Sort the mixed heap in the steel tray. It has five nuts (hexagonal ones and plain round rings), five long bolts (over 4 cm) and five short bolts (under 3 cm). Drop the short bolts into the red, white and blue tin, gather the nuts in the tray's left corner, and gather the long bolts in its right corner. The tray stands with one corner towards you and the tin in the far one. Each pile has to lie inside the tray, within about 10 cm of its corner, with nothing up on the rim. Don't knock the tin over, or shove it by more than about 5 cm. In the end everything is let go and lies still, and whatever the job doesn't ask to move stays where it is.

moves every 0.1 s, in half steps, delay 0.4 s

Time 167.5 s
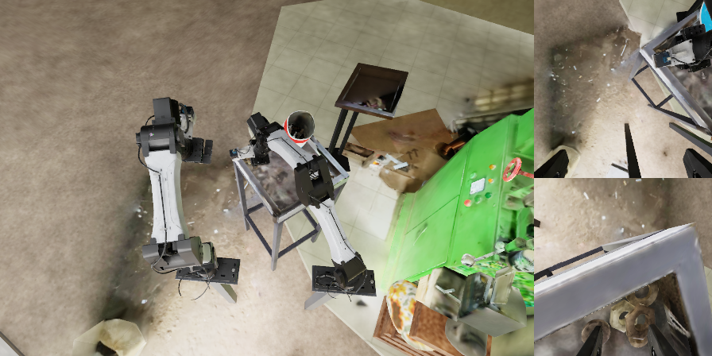C559 R486745411471595512479481596037 L445676373504588546600499493095

R587438455494504474500
R587462457492504475500
R581482461490504477500
R570488468492504481500
R558486475495502484500
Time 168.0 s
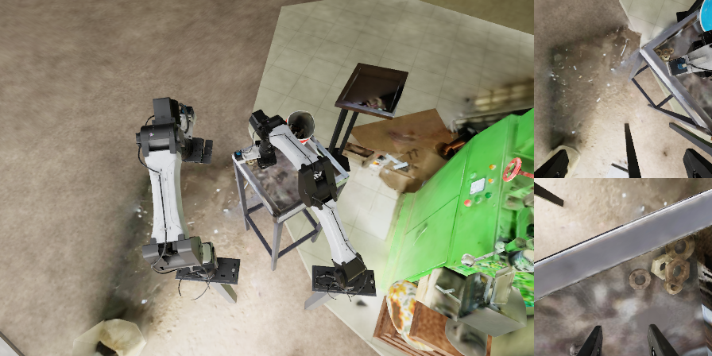C559 R497736403486599505479492597037 L445676373504588546600499493095

R548480480499502488500
R533474491503502494500
R524478498
R516484503
R514490503
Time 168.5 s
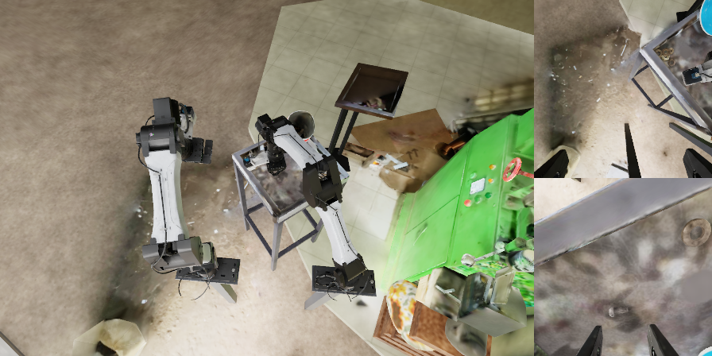C559 R507738396500600496480503598037 L445676373504588546600499493095

R511492507506500503500
R509492511508500503500
R507490513508500505500
R509488511508500503500
R509484511508500503500
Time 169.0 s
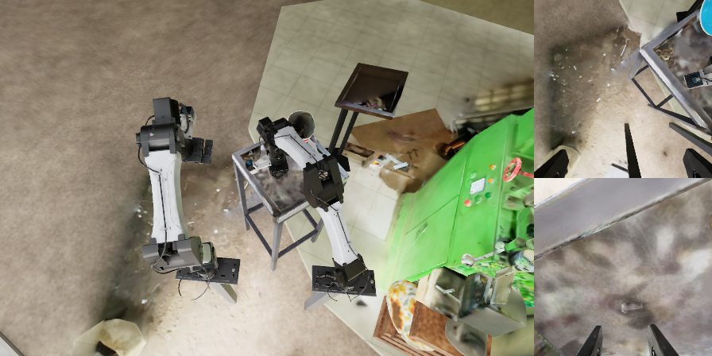C559 R510739394503600494481506598037 L445676373504588546600499493095

R507482511508500503500
R509482509508500503500
R509482509508500503500
R509480509506500503500
R507478509508500503500
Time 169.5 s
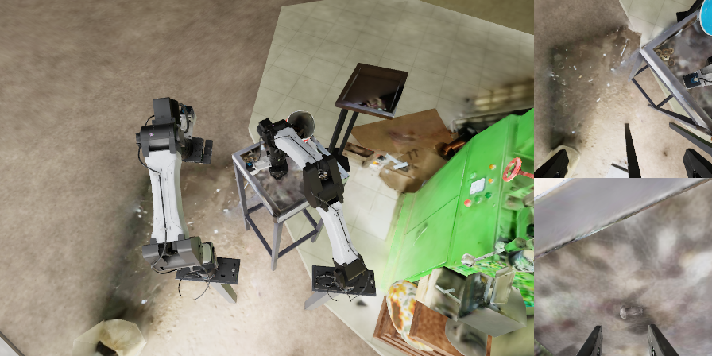C559 R510741394503600495481506598037 L445676373504588546600499493095

R507476511508500503500
R507476511508500503500
R507476511508500503500
R507476511508500503500
R507476511508500505500
R507478509506500505500
R505482508506500503500
R502490502
R500496500
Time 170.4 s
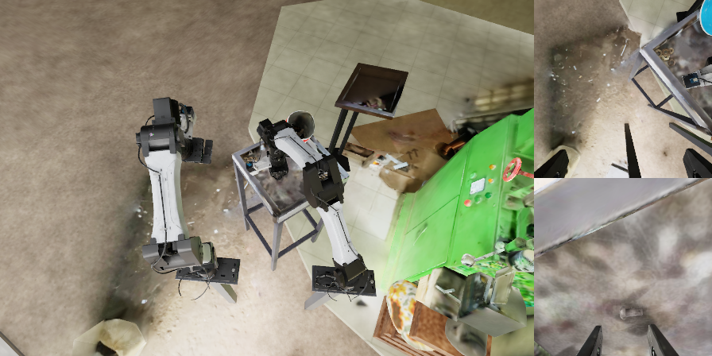C559 R510741394503600495481505598037 L445676373504588546600499493095

R500496500
R500494500
R500494500
R500494500
R500494500
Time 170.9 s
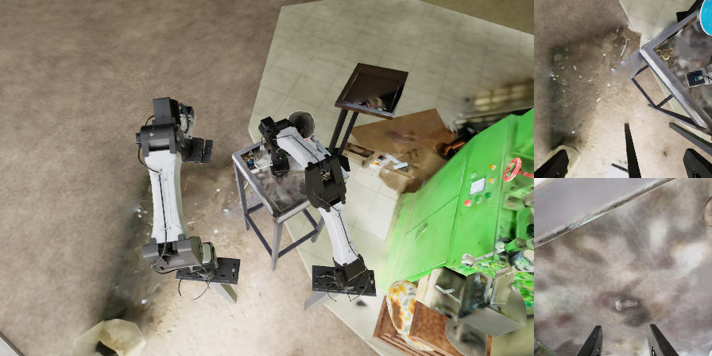C559 R511740395502600497481503598037 L445676373504588546600499493095

R500494500
R500494500
R500492500
R500494500
hold
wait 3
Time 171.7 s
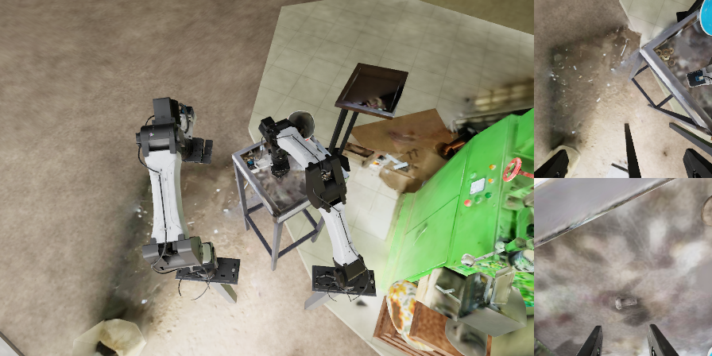C559 R511739395502600498481502598037 L445676373504588546600499493095

R502516506
R503530510504500502500
R503542510
R503550508
R499534512506500503500
R497526512506500503500
R497518512
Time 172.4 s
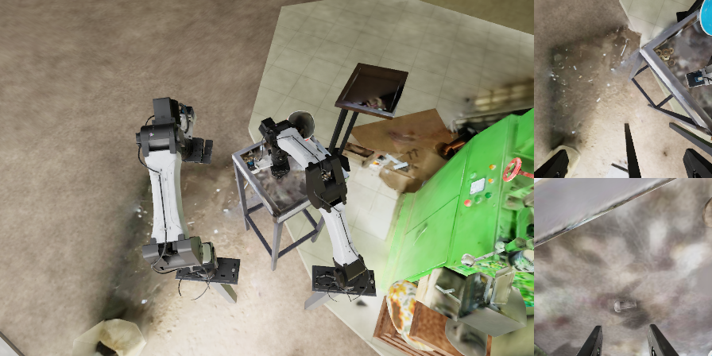C559 R511742395502600498481502598037 L445676373504588546600499493095

R499514512
R501514508
R502516504
R502512504500502500495
R504512502500502500495
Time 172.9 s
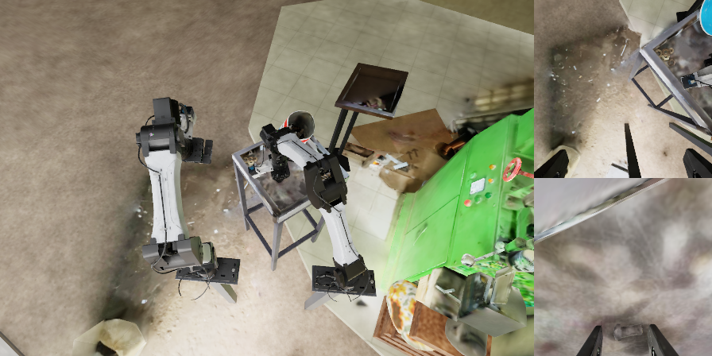C559 R511748395501600500480500598037 L445676373504588546600499493095

R504510502498502500494
R504510500498502500494
R504510502498502500494
R504510500498502500494
R504512500498502498494
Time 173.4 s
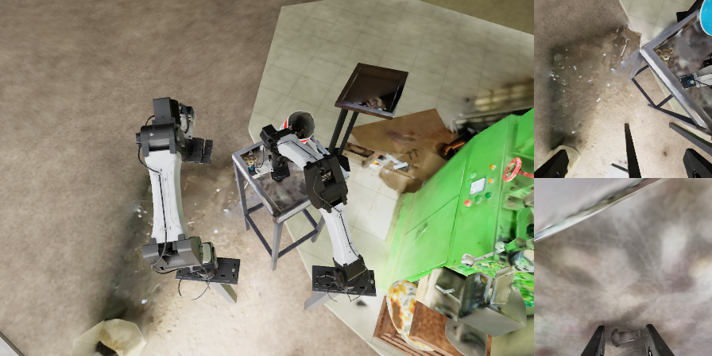C559 R511748395500600501480499598032 L445676373504588546600499493095

R504512500498502498494
R502510502498502500494
R502510502498502500494
R504510500498502500495
R504510500498502500495
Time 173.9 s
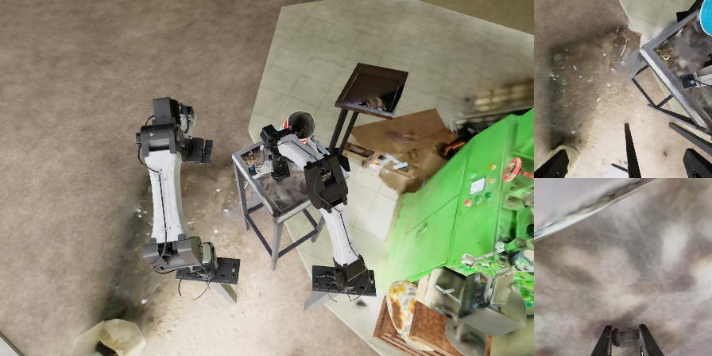C559 R511748395500600501480499598021 L445676373504588546600499493095

R504492500496502498507
R504474498494500497500
R502438500494502497500
R502410500494502497500
R505434494494502497500
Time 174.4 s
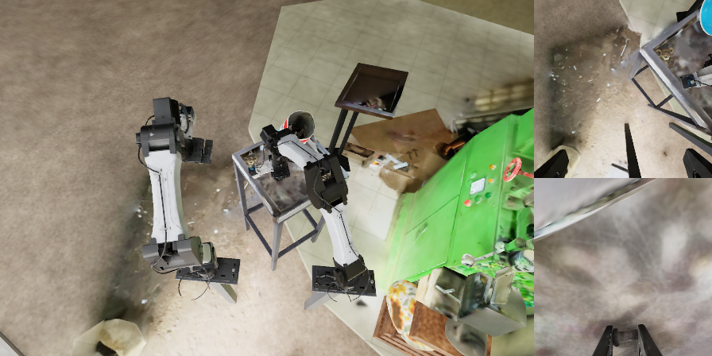C559 R511748395500600501480499598020 L445676373504588546600499493095

R511472485490502495500
R514502479487502493500
R511506485490502495500
R505506494494502497500
R504506498
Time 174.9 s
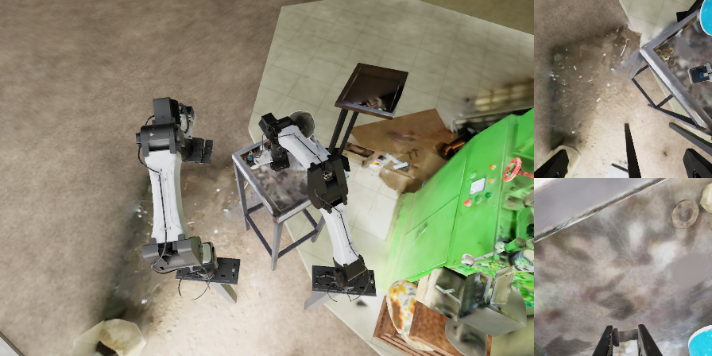C559 R510736398499600503480497598020 L445676373504588546600499493095

R504506500
R502506500
R502506500
R502506500
R502506500
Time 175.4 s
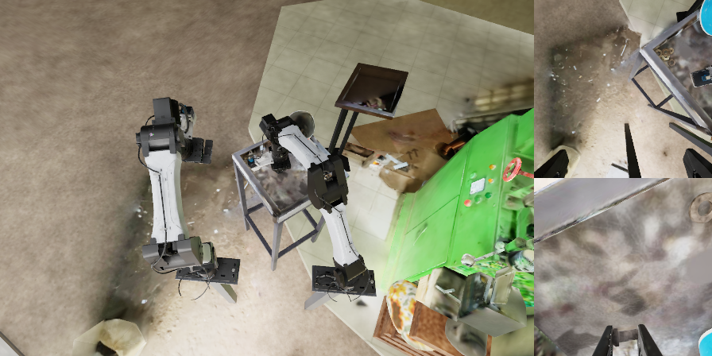C559 R511735396501600500480501598020 L445676373504588546600499493095

R502506500
R502506500
R502508500
R502512500
R502514500
R502514500
R502516500
R502516500
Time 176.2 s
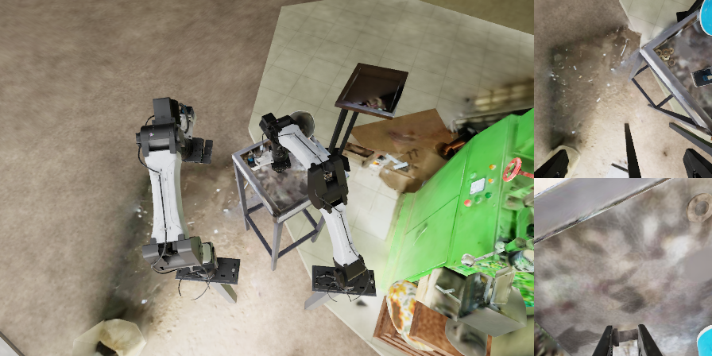C559 R511734396501600500480501598020 L445676373504588546600499493095

R504490506504500504500
R507464511513500507500
R512422521525500514500
R515382531538500521500
R518356547548500524500
R519354555550498524500
R526378572550498520500
R531398586550498516500
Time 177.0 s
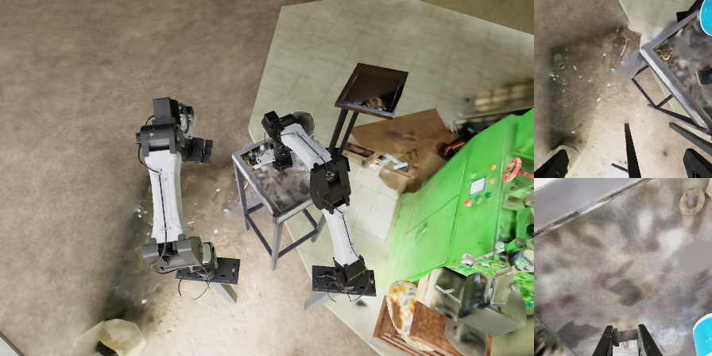C559 R513727397498600506481494598020 L445676373504588546600499493095

R532424598547498512500
R533440602549496510500
R530448598547496510500
R528460598545496506500
R530470596539498505500
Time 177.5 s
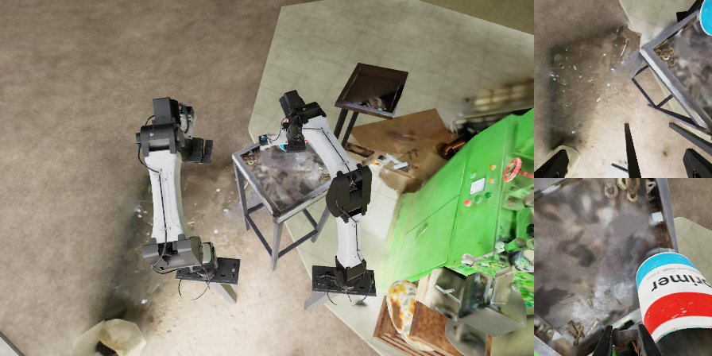C559 R521706408487594532485466593020 L445676373504588546600499493095

R521480583530496501500
R514492571522496500500
R501498554514496501514
R495502539510496501511
R492500527508498501506
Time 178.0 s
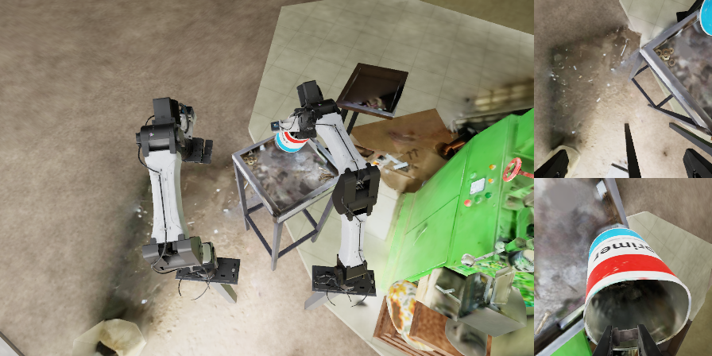C559 R528701422486586549487449585020 L445676373504588546600499493095

R492498523508498503500
R492498523508498503500
R492498523508498503500
R497486506508498503500
R501472488508498503500
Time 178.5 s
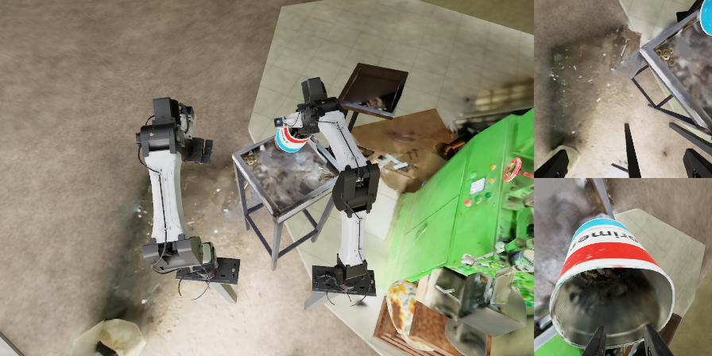C559 R530701427486584552485446583032 L445676373504588546600499493095

R511466459508500503500
R517458436510500503500
R517450436512500505500
R515448443516500505519
R512462449514500505519
